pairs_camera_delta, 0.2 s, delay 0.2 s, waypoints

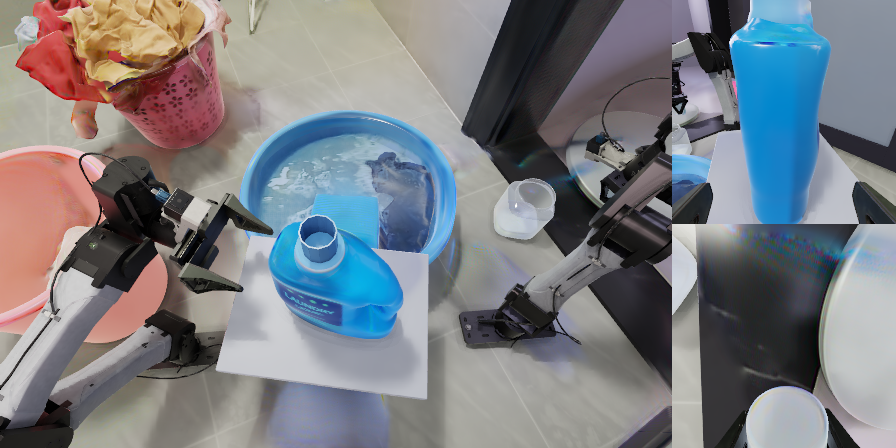R 623 -70 826, 11 35 93, 83 -54 11, 43. L -121 47 519, 93 32 -18, -37 81 -45, 91. Camera 840, -2 -47 -88

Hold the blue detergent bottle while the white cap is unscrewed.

R: position x=+10 y=+57 z=+77 rotation rx=-8.5 ry=-5.8 rz=+1.1 grip=-43 | L: position x=+0 y=+0 z=+0 rotation rx=+0.0 ry=+0.2 rz=+0.0 grip=+1
